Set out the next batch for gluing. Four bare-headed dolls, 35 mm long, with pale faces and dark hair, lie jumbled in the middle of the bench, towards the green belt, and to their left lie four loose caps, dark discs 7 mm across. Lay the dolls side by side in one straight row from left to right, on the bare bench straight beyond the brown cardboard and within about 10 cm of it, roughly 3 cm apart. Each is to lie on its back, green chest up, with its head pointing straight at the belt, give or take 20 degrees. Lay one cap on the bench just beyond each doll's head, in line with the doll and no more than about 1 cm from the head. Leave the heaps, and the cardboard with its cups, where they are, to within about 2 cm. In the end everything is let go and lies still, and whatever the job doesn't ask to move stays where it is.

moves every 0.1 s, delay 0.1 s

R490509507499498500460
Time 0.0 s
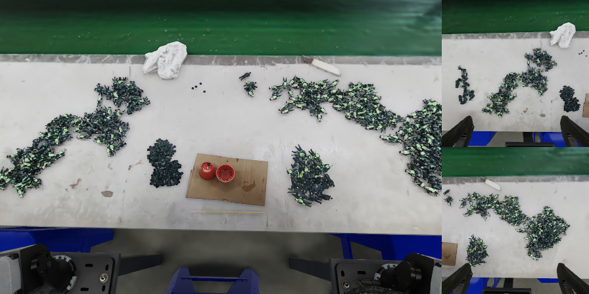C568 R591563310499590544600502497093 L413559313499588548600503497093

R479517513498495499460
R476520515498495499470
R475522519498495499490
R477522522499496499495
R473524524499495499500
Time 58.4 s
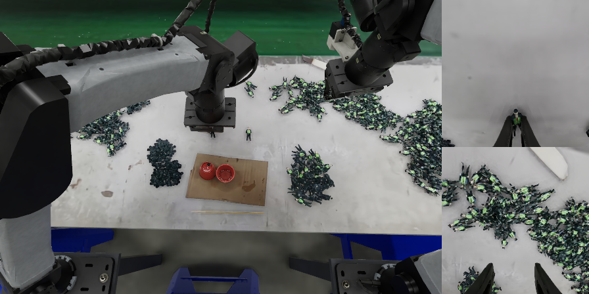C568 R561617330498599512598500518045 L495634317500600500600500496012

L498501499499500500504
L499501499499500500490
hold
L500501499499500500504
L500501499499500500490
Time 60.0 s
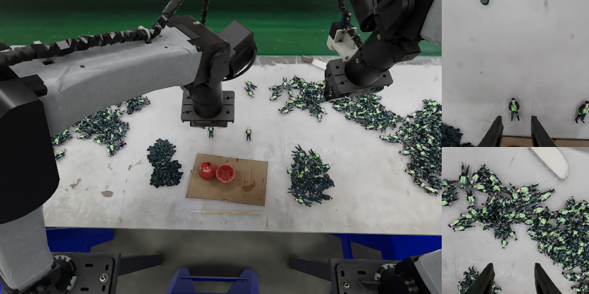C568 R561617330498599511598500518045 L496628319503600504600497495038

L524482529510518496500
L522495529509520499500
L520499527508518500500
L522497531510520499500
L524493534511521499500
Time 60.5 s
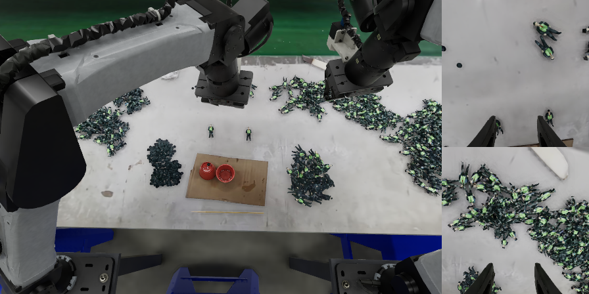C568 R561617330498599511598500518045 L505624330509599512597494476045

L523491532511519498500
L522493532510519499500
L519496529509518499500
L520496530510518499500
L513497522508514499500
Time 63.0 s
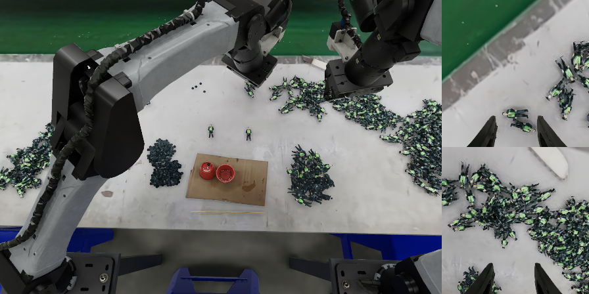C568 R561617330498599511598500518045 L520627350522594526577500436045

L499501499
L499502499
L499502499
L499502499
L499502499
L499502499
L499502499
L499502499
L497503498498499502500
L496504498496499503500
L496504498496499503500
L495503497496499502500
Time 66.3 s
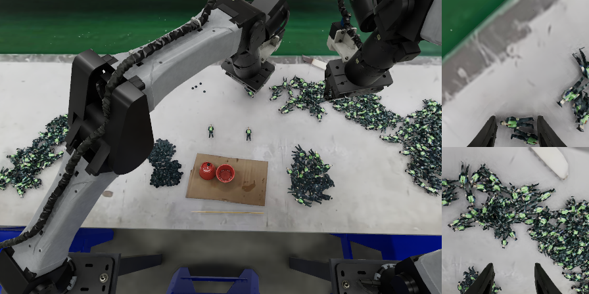C568 R561617330498599511598500518045 L519634349518596521577500436045

L498503497
L498503497
L498503497498500501482
L498503498498500501482
L498503498498500501490
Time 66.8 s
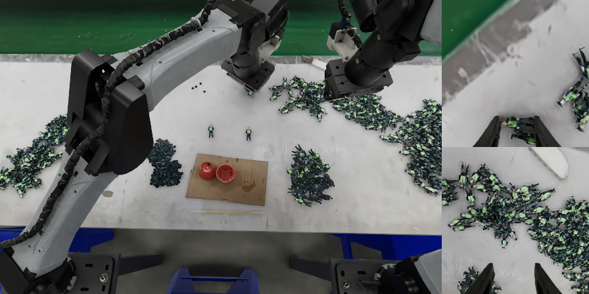C568 R561617330498599511598500518045 L519634349517596521577500436035

L498503498499499501494
L499503499499500501494
L499503499499500501494
L501486501502499499504
L503469503504499496500
L503470503504500496500
L503471503504500496500
L503471503504500497500
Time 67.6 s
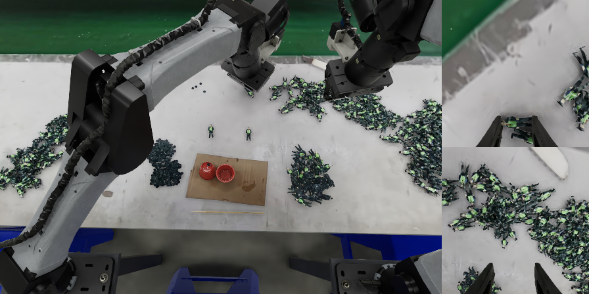C568 R561617330498599511598500518045 L518634349517596521577500436033

L503471504504500496500
L504471504505500496500
L505471506505500496500
L506472507506500495500
L506473507506500495500
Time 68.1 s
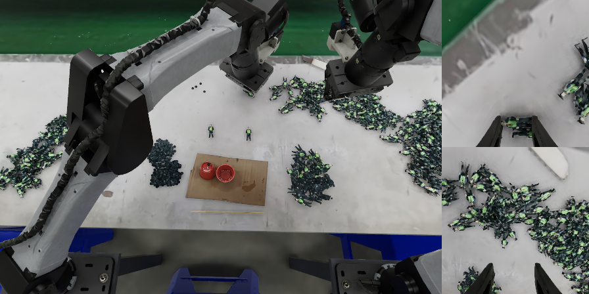C568 R561617330498599511598500518045 L517633348516597519577500436033

L507477508506500495500
L506487506504500497500
L504500504
L502507502
L502507502
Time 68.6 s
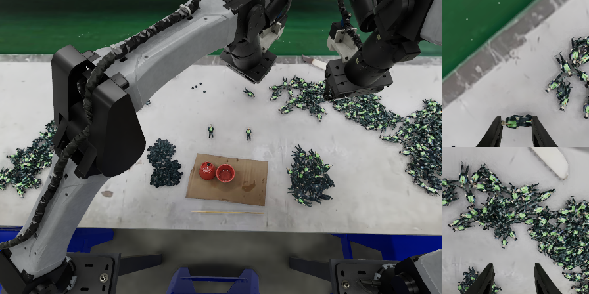C568 R561617330498599511598500518045 L519625349520595524577500436033

L502507501
L502508501
L501510500
L500511499
L499509498
L499504499
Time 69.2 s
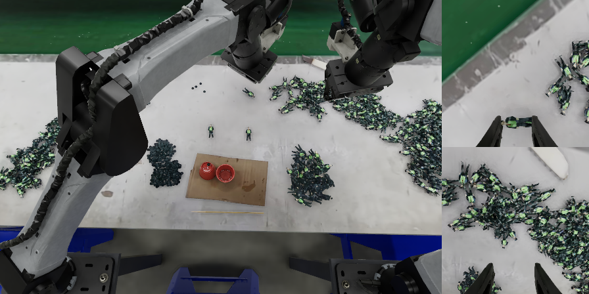C568 R561617330498599511598500518045 L519626350520595524577500436033

hold
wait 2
L496492491500507500500
L492486483501515500500
L487482474502521500500
L489470474504525497500
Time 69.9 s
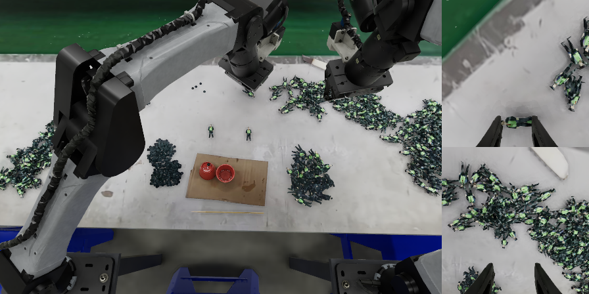C568 R561617330498599511598500518045 L516631345517597518573500431033

L493465477507527494500
L494470478507528494500
L491480475506528495500
L490485473505528496500
L489487472505529497500
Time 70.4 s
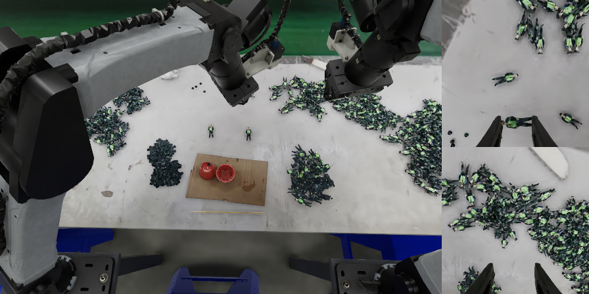C568 R561617330498599511598500518045 L510626334524596513549500413033

L489485473505529496500
L489485472505529496500
L489488471505529496500
L490496474504528496500
L492503478504527496500
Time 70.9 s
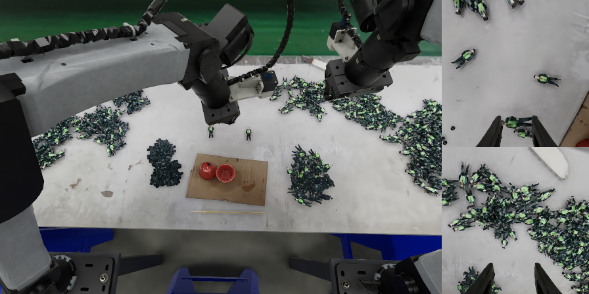C568 R561617330498599511598500518045 L504626322527596506518502402033

L496503485503521496500
L499498492503514496500
L501491497502508496500
L501489499502505496500
L500490498501503497500
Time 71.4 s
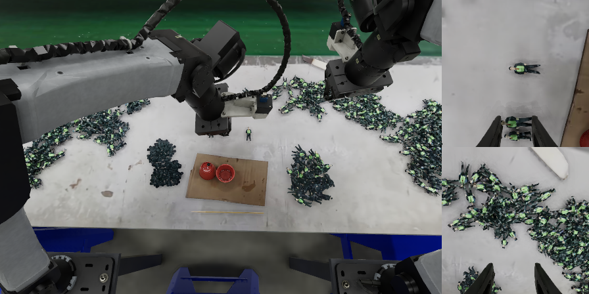C568 R561617330498599511598500518045 L503630318529596502498503400033

L499491498501502497500
L499491498500502497500
L498497497499501498500
L497504496498501500500
L497511495497500502500
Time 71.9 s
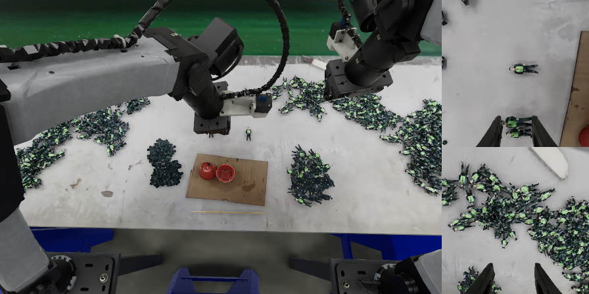C568 R561617330498599511598500518045 L503628318531595502496504400033

L497513495496500502500
L497515496496500503500
L497518495496500503500
L496520495495500504500
L496523495495500504500
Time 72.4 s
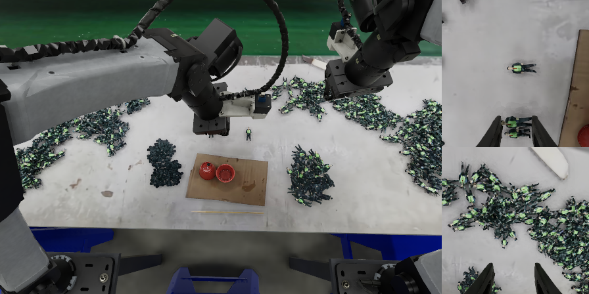C568 R561617330498599511598500518045 L503629317531595502496503400033

L496521495495500504500
L496518495496500504500
L497515496496500503500
L497514496497500503500
L497514496497500503500
L497514496497500503500
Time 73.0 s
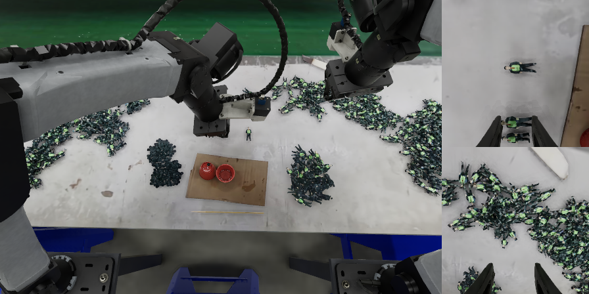C568 R561617330498599511598500518045 L502631317530595500496501400033

L497513496497500503500
L498508497
L499503498
hold
hold
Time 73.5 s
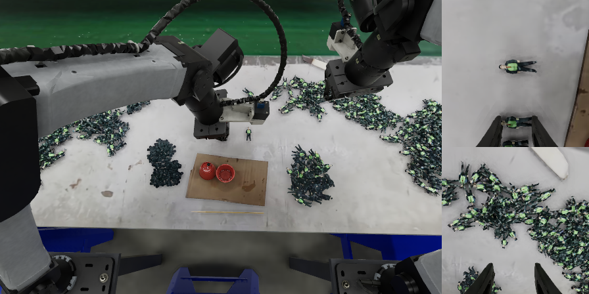C568 R561617330498599511598500518045 L502634316528596498496499400033

hold
hold
hold
L499501499
L499501499
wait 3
R487501504499507500500 L499500500500500500514
R474502508498514501500 L500499500500500500510
R462503513498521502500 L500499501500500500506
R458501516499526502500 L500500503
R460499517499529502500 L503486505504500498500
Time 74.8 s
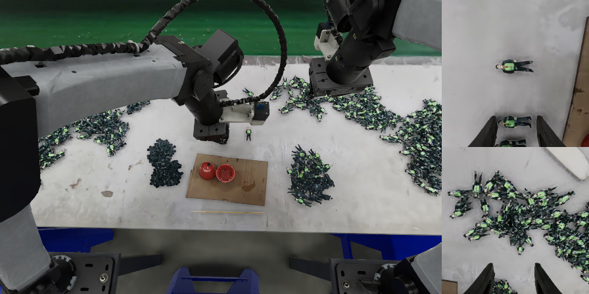C568 R552619332498600509600501508045 L502634315528596497496498400044

R462499516498530502500 L505472507507500495500
R463500515498531502500 L505469508508500494500
R463501513497531502500 L505466508508500494500
R464501512497531501500 L492463509508500495500
R464501511497530501500 L478462509506500496500
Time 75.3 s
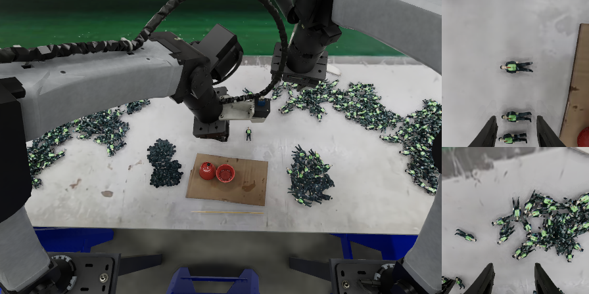C568 R535621339498600507597504476045 L502630316530596499495500400044

R477500507497523500500 L476468508505500497500
R481502505497521500500 L468473508504500497500
R483503504497520500500 L465478505503501497500
R479504507497520501500 L460480503503502497500
R478510505497520501500 L458479504503502497500
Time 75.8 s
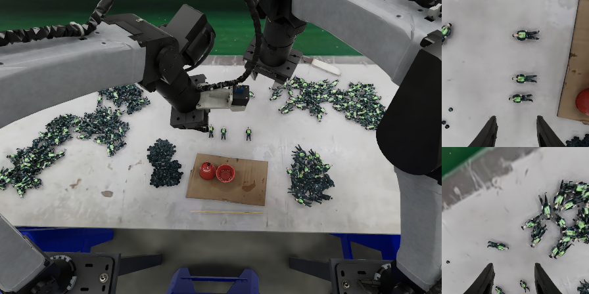C568 R524622343498600506588505452045 L490624319530595501497502400044

R480515503497520501500 L459478505504503496500
R483518502497520501500 L461480504503503496500
R490512502498515501500 L460481503503504496500
R494505502499509501500 L460482502503504496500
R498499502500505501500 L461482501503504497500
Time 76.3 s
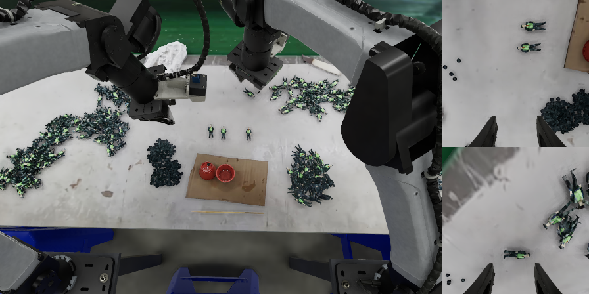C568 R517629344498600503576503435045 L472621322530595502499502400044

R498497502500503500500 L461482500503504497500
R498497502 L464482500503504497500
R499498502 L469484499503504497500
L475485498503504497500
R501502498 L486486497503504497500
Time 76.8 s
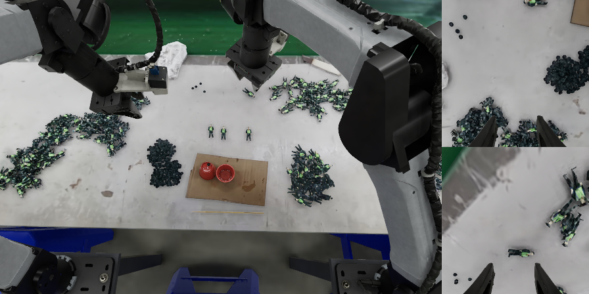C568 R516628345498600503574504433045 L456618325530595502499502400044

L490486498504503497500
L491485499504503496500
L490485500504502496500
L490485500504501497500
L492485500504501497500
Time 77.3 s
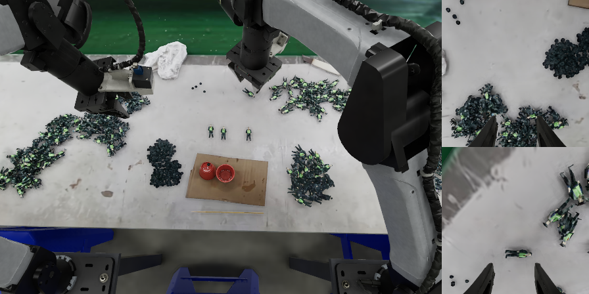C568 R516628344498600502574503433045 L450618325531595501497502400044

L494485500504502497500
L493485501504501497500
L493484502504501497500
L496484502505501497500
L499484503505501497500
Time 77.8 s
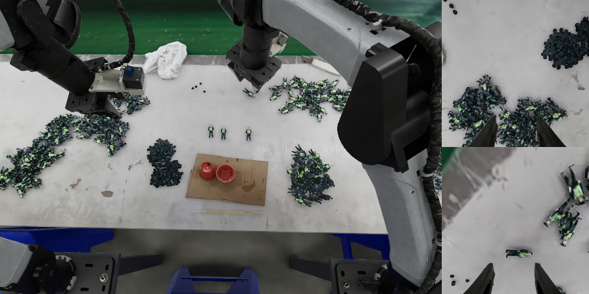C568 R516628344498600502574503433045 L446618324531595500496501400044

L502484503505501497500
L502484503505500497500
L502484503505500497500
L502484503505500497500
L502486503504500498500
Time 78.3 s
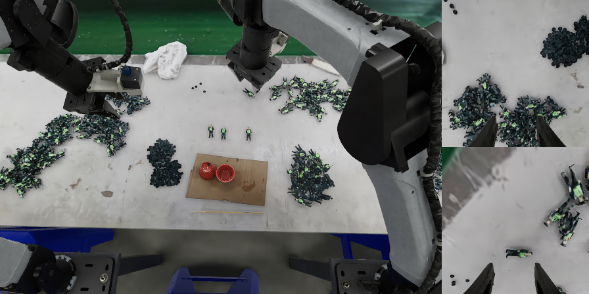C568 R516628344498600502574503433045 L446617324532595501496502400044

L501491503503500498500
L501496502
hold
hold
hold
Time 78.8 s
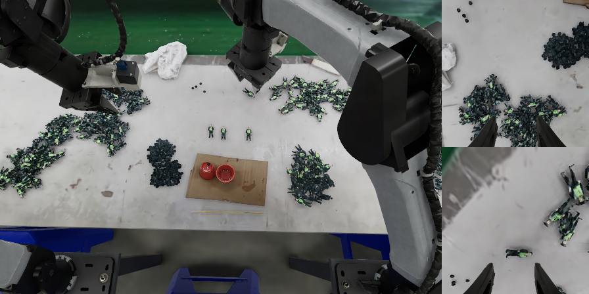C568 R516628344498600502574503433045 L447614325534594504496505400044

R499501499
R499502498500499500500
R499502498
R500503499
R501503499
R501503499
R502508497498499499500
R503513496497499498500
R503515496497499498500
R503517495496499498500
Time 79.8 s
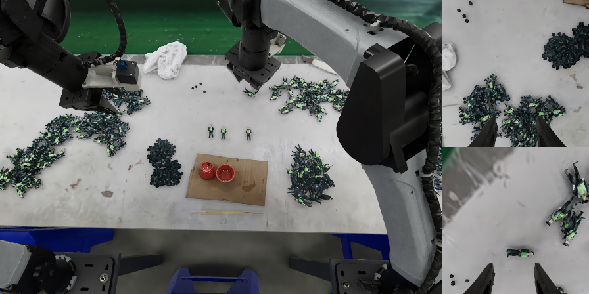C568 R516629344498600502574503433045 L447614325534594504496505400044

R504516495497499498500
R503515496497499498500
R503514496497499498500
R502512497
R502509498
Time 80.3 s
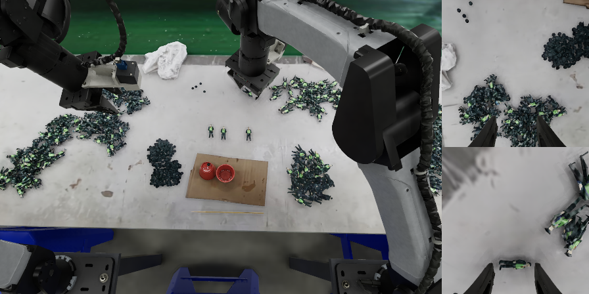C568 R516633343500600499574499433045 L447614325534594504496505400043

R502506499
R502505498
R502505498
R502504498
R502504498
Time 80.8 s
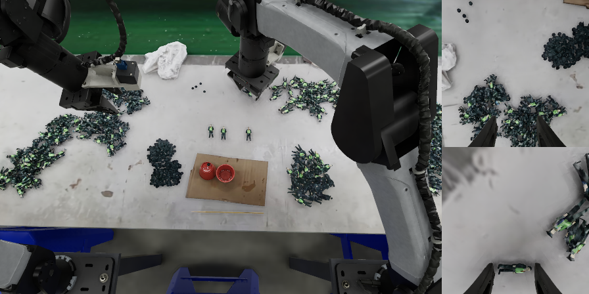C568 R516634343501600499575499433045 L447614325534594504496505400043

R502504498
R502504498
R502504498
R501504498
R501504498
R501504498
R501504498
R502504498
R502504498499500499481
R501504498499500499482
R503504497498500499490
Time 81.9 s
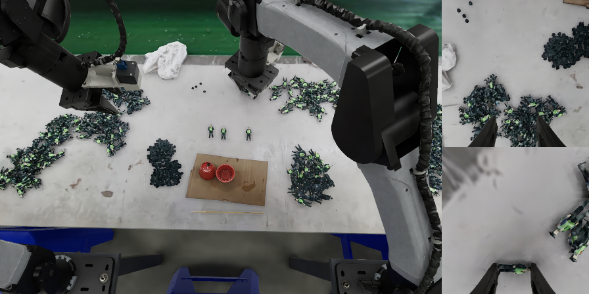C568 R516634343500600499575500434035 L447614325534594504496505400043

R503502497498500499494
R503502497498500499494
R503502497498501499494
R501486500501501501504
R499469503505500503500
R499470503505500503500
R499471503504501503500
R498471504505501503500
R498471504505501503500
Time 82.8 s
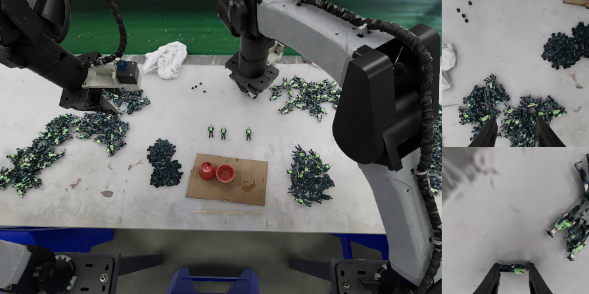C568 R516634343500600499575499434033 L447614325534594504496505400043

R498471504505501503500
R498471504505501503500
R498474504505501503500
R498482504503500502500
R499493503
hold
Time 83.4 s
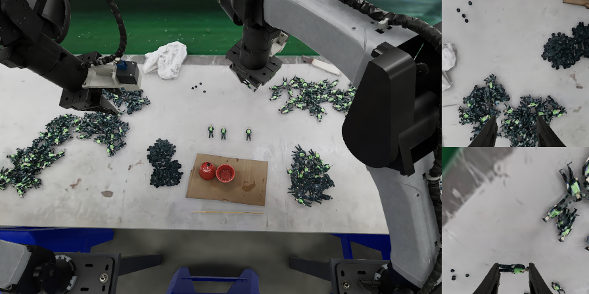C568 R516626344498600504575504434033 L447614325534594504496505400043

R501505500
R500506500
R500505500
R500505500
R500505500
R500505500
R500505500
R500505500
R500504500
R500503500
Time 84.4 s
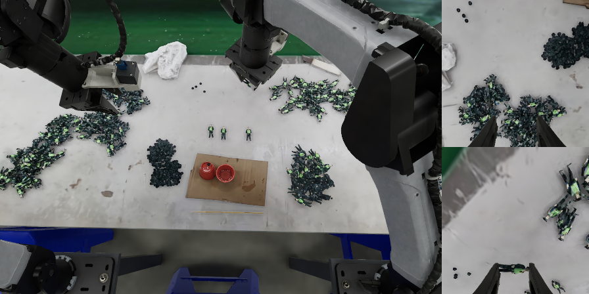C568 R516626344498600503575504434033 L447614325534594504496505400043

hold
hold
hold
R499500500501477499500
R499500500502454498500
R499500500502435497500
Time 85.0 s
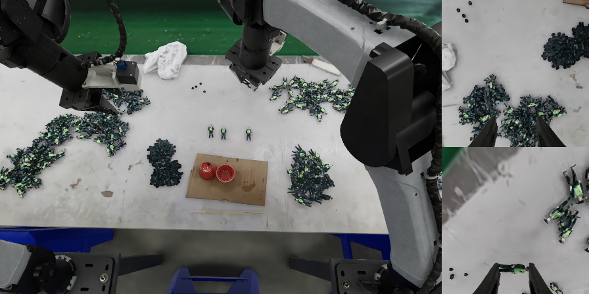C568 R516627344498600503581503441033 L447614325534594504496505400043

R500500501503425497500
R500500501503421496500
R499500500503418496500
R499500500503417496500
R499500500503416496500
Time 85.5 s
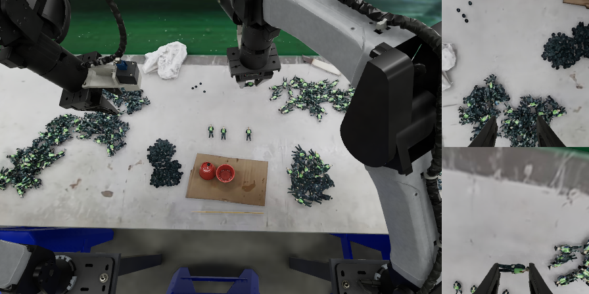C568 R516627344498600503597501524033 L447614325534594504496505400043

R497493491503431497500
R493485482502445498500
R490483471502458499500
R485475466503463501500
R482474464504467503500
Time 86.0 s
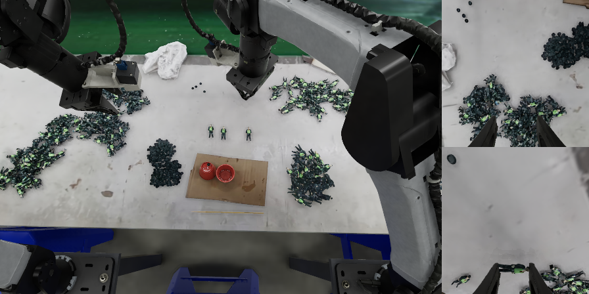C568 R516628338502600500556499583033 L447614325534594504496505400043

R482478466505469504500
R484486467504471504500
R484491466504471504500
R485498472504472504500
R486503478504474504500
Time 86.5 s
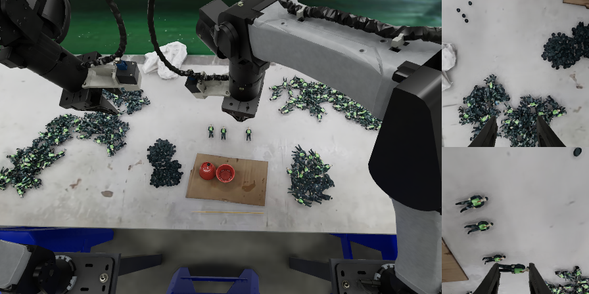C568 R511626323502600501522499598033 L447614325534594504496505400043

R488502487504479505500
R491498494504487505500
R493492499504492505500
R494488500503496505500
R495487499503497504500
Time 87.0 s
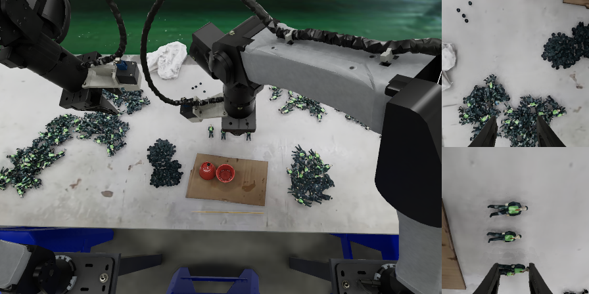C568 R509631319501600502503498600033 L447614325534594504496505400043

R496487498502498504500
R496488497502498504500
R497493496500498503500
R498499495499499501500
R499507495
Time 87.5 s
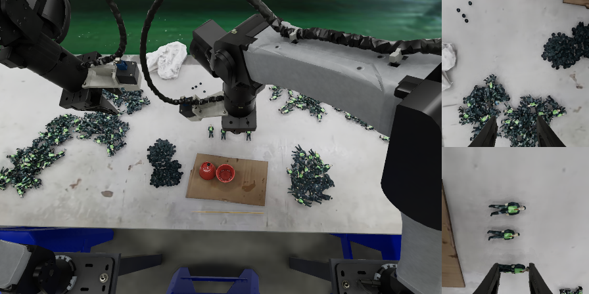C568 R508629319499600504501496600033 L447614325534594504496505400043

R500511494497499499500
R500513494496499498500
R500514495496500498500
R501517494495500498500
R501519494495500497500
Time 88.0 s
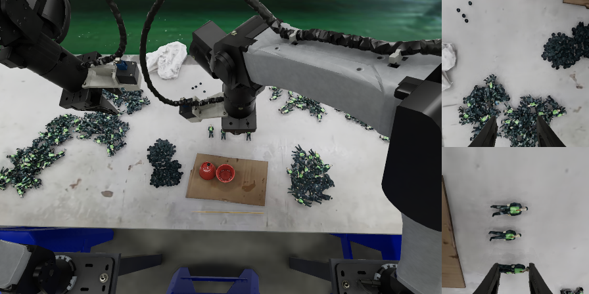C568 R508630319499600504501496600033 L447614325534594504496505400043

R501518494495500497500
R501515495495500498500
R500512495496500499500
R500511496496500499500
R500511496496500499500
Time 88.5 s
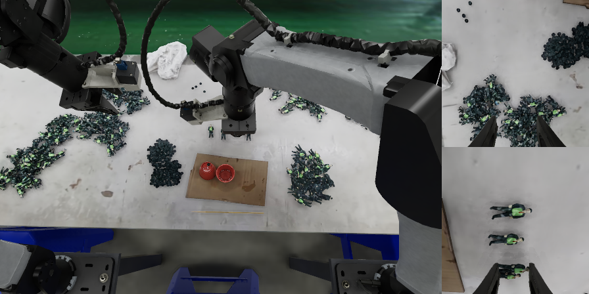C568 R509632318501600502501498600033 L447614325534594504496505400043

R500511496496500499500
R500509496497500499500
R499504497
hold
hold
